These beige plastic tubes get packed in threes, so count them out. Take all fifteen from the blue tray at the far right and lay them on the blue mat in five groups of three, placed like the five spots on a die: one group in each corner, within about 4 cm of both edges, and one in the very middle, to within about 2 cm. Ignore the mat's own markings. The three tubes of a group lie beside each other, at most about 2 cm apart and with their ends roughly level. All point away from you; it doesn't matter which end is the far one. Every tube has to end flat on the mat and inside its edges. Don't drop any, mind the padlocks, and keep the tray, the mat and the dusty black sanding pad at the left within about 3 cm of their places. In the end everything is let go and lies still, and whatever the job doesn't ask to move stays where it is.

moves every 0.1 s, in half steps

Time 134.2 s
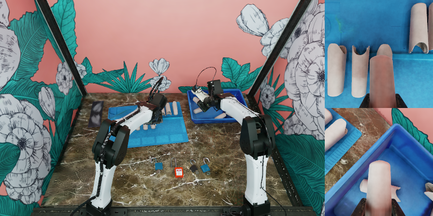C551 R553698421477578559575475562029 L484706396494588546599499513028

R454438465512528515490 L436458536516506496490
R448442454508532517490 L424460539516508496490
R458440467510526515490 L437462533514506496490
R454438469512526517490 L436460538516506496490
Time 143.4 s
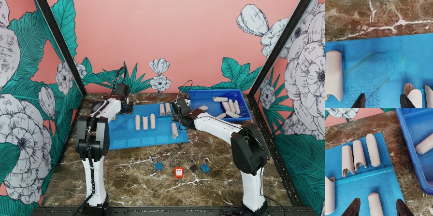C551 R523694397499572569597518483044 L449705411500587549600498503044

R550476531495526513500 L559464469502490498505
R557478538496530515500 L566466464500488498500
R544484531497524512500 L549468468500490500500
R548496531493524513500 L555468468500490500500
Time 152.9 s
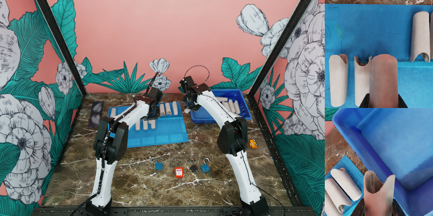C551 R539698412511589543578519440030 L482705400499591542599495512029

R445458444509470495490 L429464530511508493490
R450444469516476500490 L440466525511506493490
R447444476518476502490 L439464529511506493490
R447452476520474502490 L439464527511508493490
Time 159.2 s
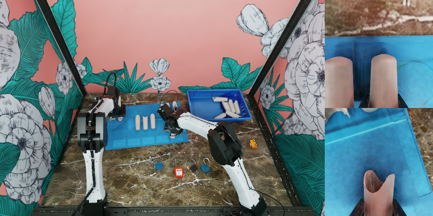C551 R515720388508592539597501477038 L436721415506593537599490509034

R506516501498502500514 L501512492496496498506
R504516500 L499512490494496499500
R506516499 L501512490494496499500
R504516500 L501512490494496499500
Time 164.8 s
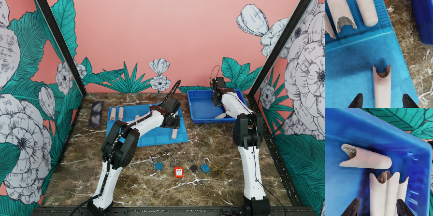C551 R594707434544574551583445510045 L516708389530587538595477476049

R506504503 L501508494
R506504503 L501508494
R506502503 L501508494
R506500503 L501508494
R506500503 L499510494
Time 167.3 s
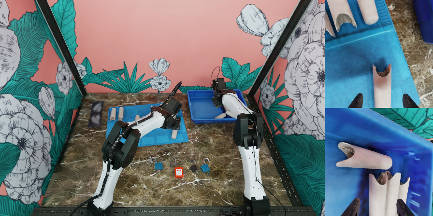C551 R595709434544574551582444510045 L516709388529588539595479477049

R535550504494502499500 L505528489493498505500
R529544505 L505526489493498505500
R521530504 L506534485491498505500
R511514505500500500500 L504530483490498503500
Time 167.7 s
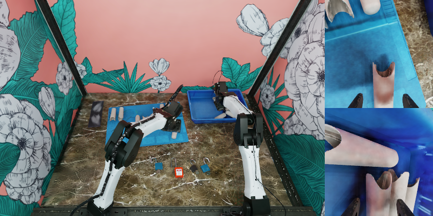C551 R600716434546576547582444511045 L516715387526589536596480479049

R505506506 L504530483490498503500
R502504504 L502520486492500503500
R504514502498500500500 L502520486493500505500
R508518499 L503520488493502505500
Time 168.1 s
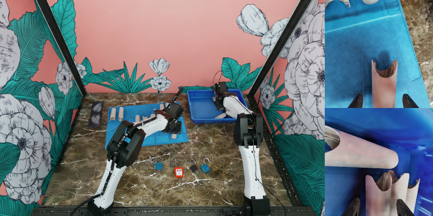C551 R600717434546575547582443511045 L517718385525591534596481480049

R508516499 L501518488493502505500
R510516499498502500496 L501516488493502505500
R510518497 L501512490494502503500
R508520497496502500500 L503508490
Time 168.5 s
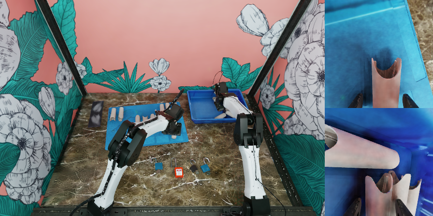C551 R601718434546575547582443510042 L517720385524591533596482480049

R508520497494502501492 L501514490494502503500
R507522495494502501492 L501520488493502505500
R506520495 L501522488493502505500
R505518493494500501500 L501520488493502505500
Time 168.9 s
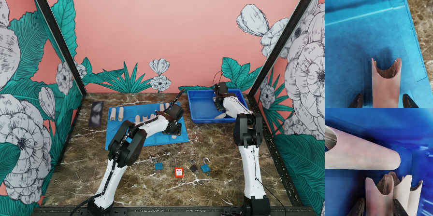C551 R601718434546575547582443510034 L517720385524591533596482480049

R505518493494500501500 L501520488492502503500
R507518493494500501475 L501520488492502503460
R505518493494502501475 L501520488492502503460
R503518494494500503479 L503518488492502503478
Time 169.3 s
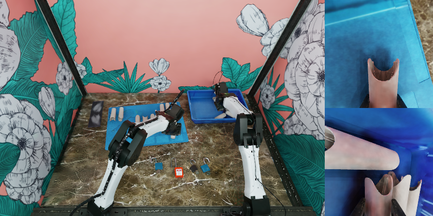C551 R601718434547575547581443510030 L516721385522592533597484480027

R503518494494500503480 L505516487492502501482
R503518494494500503480 L505516487492502501482
R503518494494500503490 L505516487492502501482
R503520494494500503490 L505516487492502501490
R503518494494500503490 L505516487492502501490
R503518494494500503490 L505516487492502501490
R503518494494500503490 L505516487492502501490
R503518494494500503490 L505516487492502501490
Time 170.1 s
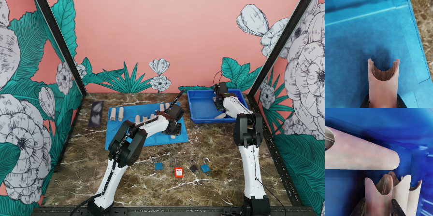C551 R601718434547575547581443510030 L516721385522592533597484480027

R503518494494500503490 L503516488492502501490
R503518494494500503490 L503516488494502501490
R503518494 L503516488494502501490
R502484498500500502490 L507482493500502496490
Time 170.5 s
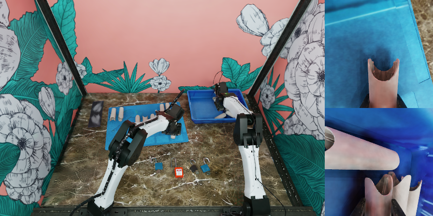C551 R601718434546575547582443510030 L516721385522592533597484480027

R502450504508500503490 L512446499505502491490
R492406503511500505490 L505404507509500491490
R484364504515500506490 L500360516513498488490
R461354492515500510490 L475356529515496490490
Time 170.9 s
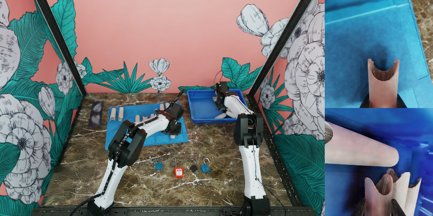C551 R602717433545577544583445512030 L516718384522592532597484481027

R460360501519500510490 L478366533517496488490
R445362492521500512490 L454392537515494492490
R422360489522498514490 L433418544512492499490
R429368494523498511490 L444430537510494499490
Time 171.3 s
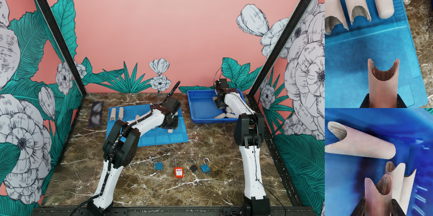C551 R597711430542580543585449512030 L510710388521591535597483485027

R441378499523498509490 L459428531512498497490
R441388491521500512490 L457424533514498496490
R429392480520500514490 L442420541516496498490
R414388472518500516490 L421418551516494500490
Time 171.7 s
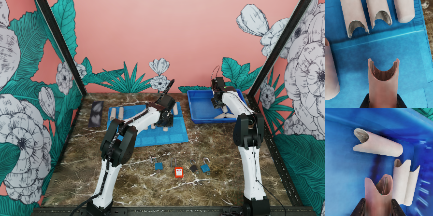C551 R589707427538582543588453512030 L503710391518592535598485487027

R419384479520500516490 L429418548518494498490
R413382480522500518490 L429418548518494500490
R417386475520500518490 L431420546518496502490
R414388468520502520490 L421422549519494504490
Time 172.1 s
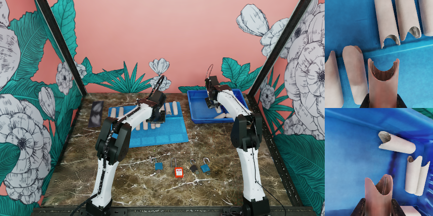C551 R578703423532584543590459512030 L492709397515592537599487492027

R427394474520500516490 L433422546518494502490
R422398471520500518490 L425424549521494504490
R418398471518502520490 L423426549521494504490
R411398464519502522490 L413428552521494506490
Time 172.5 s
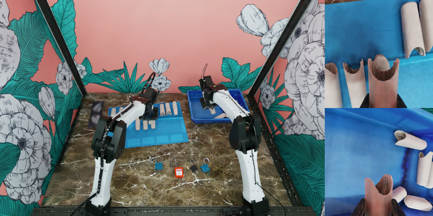C551 R568700419527586543593465512030 L482708402512592538599489496027

R424400472518500518490 L427426549521494504490
R422394471520500520490 L427426551521494506490
R422394469521502522490 L426432553521494506490
R413396464519502524490 L416438554519492508490
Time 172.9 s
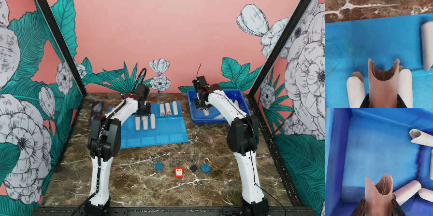C551 R557697414521588543595471512030 L472705407508590542600491500027

R424402468518500520490 L425446545517492508490
R421406465518500520490 L423456545515492508490
R419406463519500522490 L422468543511494509490
R413402458519502526490 L415474548511494509490
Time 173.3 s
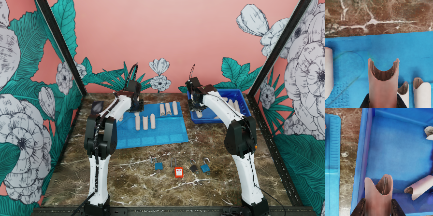C551 R547695409515589543597478512030 L461703413504589546600493504027

R428404466519500522490 L426474539511494509490
R423408464519500524490 L437484529507496507490
R423414462517502524490 L451490528505498507490
R413416458517502526490 L451498530503498508490
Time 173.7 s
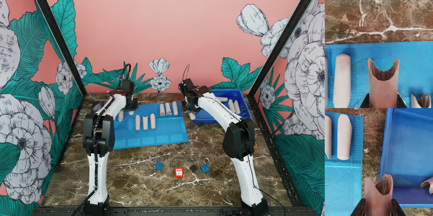C551 R536694404509590543598484512030 L453706416501589545600495507027

R426416466517500524490 L458494523503498508490
R423422462517500524490 L463494514503498506490
R425428462519500526490 L473490509503498506490
R415432457519500528490 L479492510
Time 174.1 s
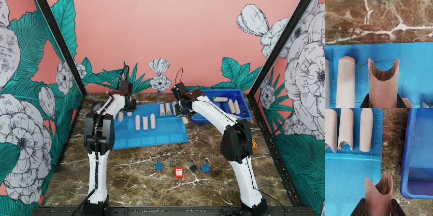C551 R527695398504591541599490512030 L450710417500590543600496509027

R426426472521500526490 L479490510
R433442479522500530490 L479484510504500504490
R446462486522500530490 L479480510506500503490
R452480483520500530490 L481478512506500503490
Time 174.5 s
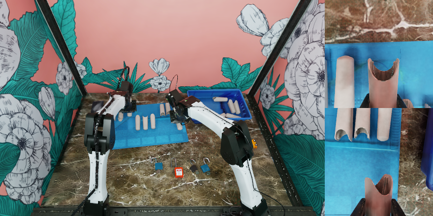C551 R520702391499592540599496512030 L450711417499591542600497508027

R456460499523500528490 L481476512506500503490
R457448507523500526490 L481476512506500503490
R457438513523498524490 L481476512506500503490
R463442510520498520490 L481474512506500503490
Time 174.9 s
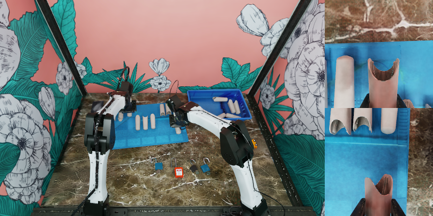C551 R519708390495592539599500511030 L450712417499591542600497508027

R468448506516498516490 L481474512506500503490
R472450505516498514490 L483474512506500503490
R474452505516498512490 L487476510506500503490
R476458505513498511490 L489476509506500503490
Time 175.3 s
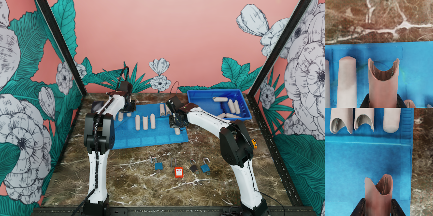C551 R518709390494592539599502511030 L449712417499591542600497508027

R476460505513498509490 L489476509506500503490
R476462505511498509490 L489476509506498503490
R478468504511498509490 L489476509506498503490
R478468504511498509490 L489476509506498501490
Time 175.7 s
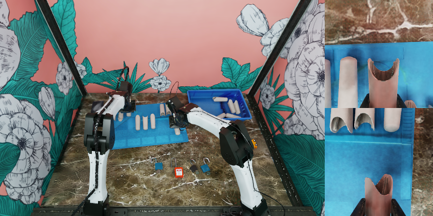C551 R518709390493592539599502511030 L449712417498591542600498508027

R478466504511498507490 L491476509506500501490
R478466504511498507490 L491476509506500501490
R478466504511498507490 L491476509506500501490
R481466506511498507490 L491476509506500501490
R481466506511498507490 L491476509506498501490
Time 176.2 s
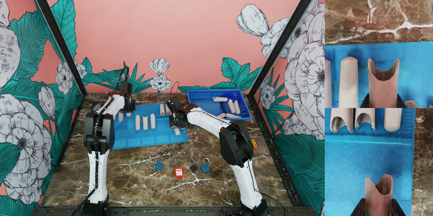C551 R518710390493592539599503511030 L448712417498591542600498508027

R478466504511498507490 L493476509506498499490
R480466504511498507490 L495476509506498499490
R480466504511498507490 L495478509
R481466506511498507490 L495478509
R478466504513498507490 L495478509
R479466506513498507490 L497478508
R481466506511498507490 L497480506
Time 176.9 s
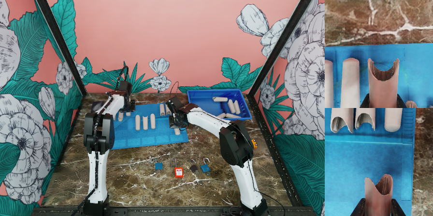C551 R518710390493592539599503511030 L448711418498590543600498508027

R480466504511498507490 L497482506
R480466504511498507490 L497482506
R480466504511498507490 L497482506
R480466504511498507490 L497482506
R480466504511498507490 L497482506
R480466504511498507490 L497482506
R484468504511498505490 L496484504
R490470503509500505490 L498486502
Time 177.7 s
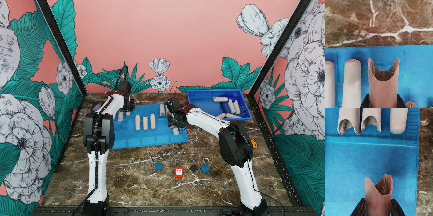C551 R516709390491591540599504513030 L448710418498590543600498509027

R496470504506500503490 L500488502
R498470504506500503490 L500488502
R498470504506500503490 L500488502
R498470504506500503490 L500488502
R498480504506502503490 L500500502502500500490
R499492506504502502490 L498512502500500500490
R501508506502504500490 L496532500496500500490
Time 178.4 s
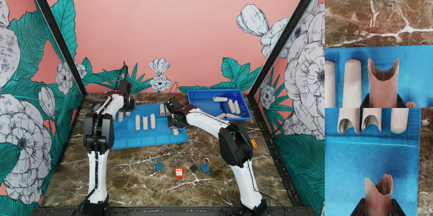C551 R516710390491591541599504512030 L447710418498590544600498509027

R501522506500504498490 L494550499492500501490
R502532504498504496490 L496560496490500501490
R504542502495502494490 L497568494488500501490
R506548499493502493490 L499564494488500501490
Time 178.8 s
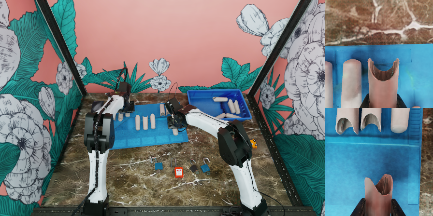C551 R515712390492591540599504512030 L447715418497591541600499509027

R506548497493502493490 L501556494490500501490
R506544497493502493490 L501550494492500501490
R506540497495502494490 L501548494492500501490
R506530499495500494490 L499544494492500501490
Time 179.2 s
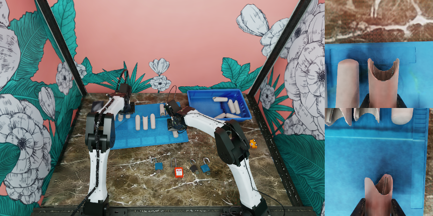C551 R516716390493592538599502511030 L447718418497592539600499509027

R504524500 L499542494492500501490
R504520500498500496517 L501536494494500501514
R504520500498502496517 L502530496494500501508
R504518500498502496514 L502530496494500501506
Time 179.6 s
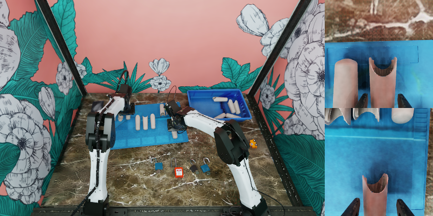C551 R516717390494592537599502511045 L447719418497592539600499509036

R504518500 L499530494
R504518502 L499532492494500501500
R504518500 L499534492494500501500
R504518500 L499534492494500501500
R503488506504502500500 L500500498500500500500
R501456512509502505500 L500468502506500499500
R502414518513502507500 L512428501510500501500
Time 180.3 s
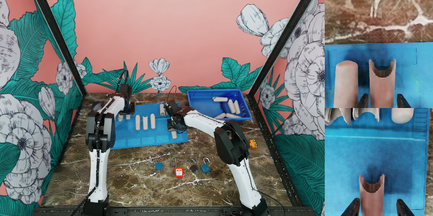C551 R516716390494592538599502511045 L447718418497592540600499509035

R505372524515504508500 L524388501514500500500
R518356532517504506500 L551390488514500502500
R533358539517504506500 L574410475512498503500
R554382536510504501500 L596452457506500503500
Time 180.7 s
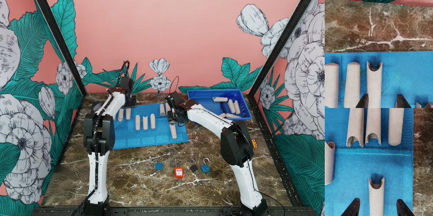C551 R516701394490589544599506510045 L452701419496587549600499510035

R553422522506502497500 L577492455
R559446521504500496493 L567514452494496503510
R567458521504498496493 L563514455496494504510
R576454528508498497500 L567506450498492504506
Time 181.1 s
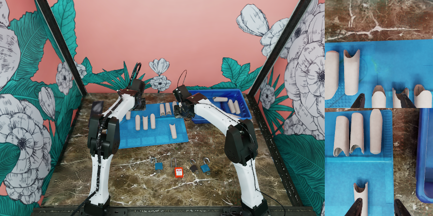C551 R525697399493589544600504507039 L464702414495588548600500509044

R563454523508498499500 L560498459502494504500
R565458527510498499500 L568492460504496502506
R562464529510496499500 L566492460504494504505
R568470532510494499500 L573496455504494504500
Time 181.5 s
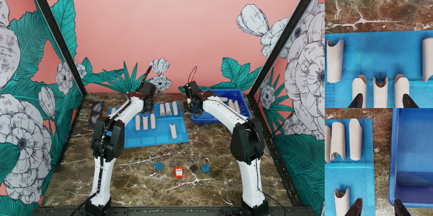C551 R537695403495589545600503506039 L476700409494587550600501510049

R553470526510494501500 L560500461504496504500
R560468531512496501500 L561502457502496504500
R560468533514496500500 L559502457504494504500
R567466539516496500500 L567500456504492504500
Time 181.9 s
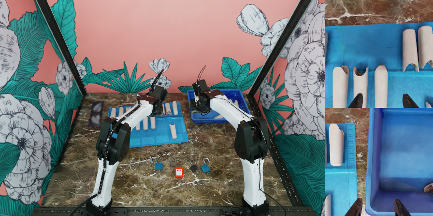C551 R547696407496588546600501505039 L487700404494585552600502510049

R554466530514496500500 L556500459502494504500
R558468534514496500500 L559502457502494504500
R558468534514494500500 L559504457503494506500
R569470538516494500500 L567506456503492506500
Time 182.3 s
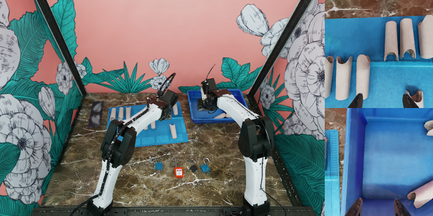C551 R557697412497587549600501504039 L498699399493584554599501510049

R554470530514496500500 L556508463503494506500
R560474533514496498500 L558520461501494508500
R560476535514494498500 L556536457497492510500
R569480540516494498500 L563544455497492512500
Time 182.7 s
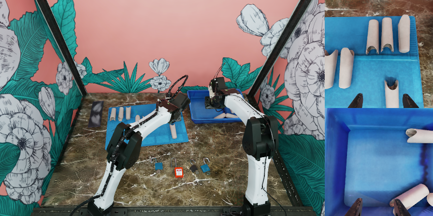C551 R568696416498585552600500503039 L509696394494581558599500511049

R550482533512494501500 L546542461495494513500
R556490534512496499500 L534550462494496515500
R558498536510496499500 L520558467492494515500
R569504542512496499500 L521566469492494517500
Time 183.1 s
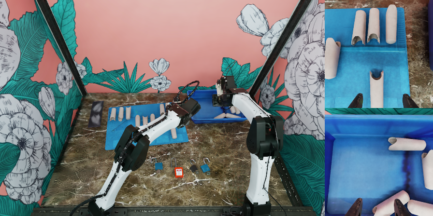C551 R578695420499583556600499502039 L517699390492581558599501512049

R548506537510494499500 L511560475492494517500
R557510542508496499500 L505558473492498515500
R560510546508494499500 L495554476492498515500
R568510553510494499500 L490556481492498515500
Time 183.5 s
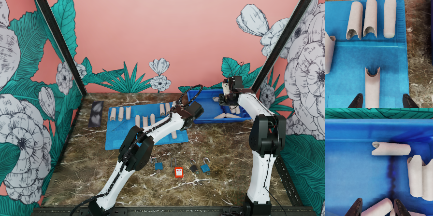C551 R588697424500582557600499502039 L520702389490582556599503513049

R549506541508494499500 L488556481492498515500
R557510538506496497500 L490554481492498515500
R555510540506496497500 L490548481492498515500
R557512542506494499500 L490544483491498513500
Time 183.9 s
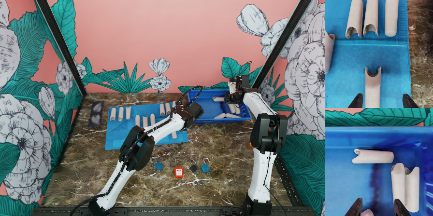C551 R598699429501581559600498501039 L519705389489582555599504513049

R542514529504494500500 L490540483493500513500
R538524520500496500500 L492536483493500513500
R526528515498496500500 L492534485493500513500
R520528518 L492534485493500513500
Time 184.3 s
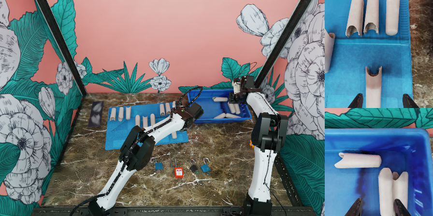C551 R605702432502581559600498500039 L519705388489583555599505513049

R516528514496494500500 L492534485493500513500
R516524512496494500500 L492536485495500511500
R515520508 L492536485493500513500
R511522505496496500500 L492534485495500511500
